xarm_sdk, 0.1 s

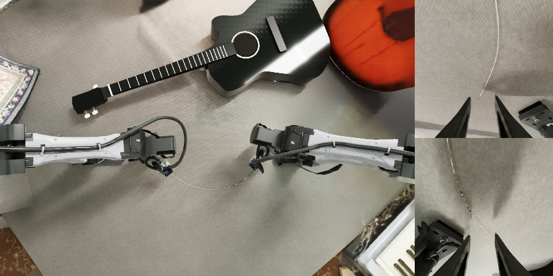R 36 -255 39, 0 0 -100, 67 75 0, 37. L 21 177 40, 0 0 -100, -62 78 0, 37. Camera -3 9 825, 8 -4 -100, 1 -100 4
right.set_servo_cartesian([36.5, -255.0, 38.9, -179.8, 0.1, 138.3])
right.set_gripper_position(344)
left.set_servo_cartesian([20.7, 176.7, 39.6, -179.8, 0.1, -141.4])
left.set_gripper_position(344)

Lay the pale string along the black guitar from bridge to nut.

right.set_servo_cartesian([42.2, -258.8, 26.7, -178.7, 0.5, 150.4])
right.set_gripper_position(340)
left.set_servo_cartesian([25.9, 181.6, 25.4, -180.8, 0.5, -141.3])
left.set_gripper_position(336)
